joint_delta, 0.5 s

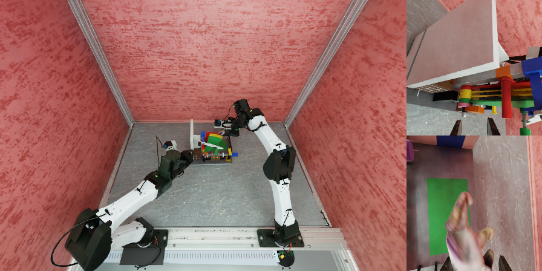R joints 18 133 135 -64 -21 -70, 503 -76 178, 29 48 -83, 95 -2 33, 44. L joints -33 66 39 6 -4 -62, 328 108 214, 82 -44 -38, 6 -59 80, 23. Camera -126 56 892, 64 -1 -77, 0 -100 1

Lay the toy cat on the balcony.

R540459294695511522456 L500500500500500500501
